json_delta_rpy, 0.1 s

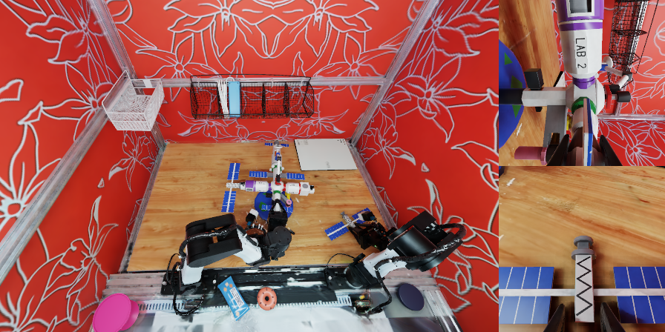R 195 -380 13, 75 34 -56, 41 -91 0, 33. L 241 -30 155, 99 -13 -4, 3 -2 100, 28. Camera -148 96 863, 64 -2 -77, -3 -100 1

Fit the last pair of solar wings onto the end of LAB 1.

{"right": {"position": {"x": 0.4, "y": -0.2, "z": 0.0}, "grip": 0.34}, "left": {"grip": 0.00}}
